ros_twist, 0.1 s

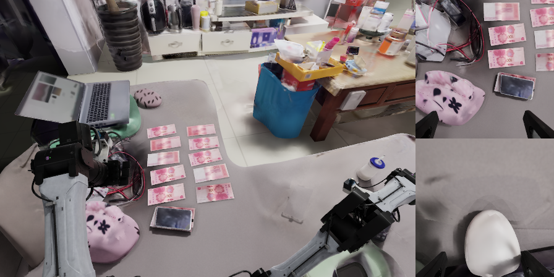R 220 -613 59, 15 -1 -99, 50 -86 8, 80. L 273 229 300, 45 1 -89, 4 -100 1, 95. Camera -103 -42 831, 70 -2 -72, -6 -100 -2

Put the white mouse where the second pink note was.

right_twist: {linear: {x: 0.004, y: 0.003, z: -0.033}, angular: {x: 0.00, y: 0.00, z: 0.00}}
right_gripper: {position: 0.080}
left_twist: {linear: {x: 0.000, y: 0.000, z: 0.000}, angular: {x: 0.00, y: 0.00, z: 0.00}}
left_gripper: {position: 0.095}
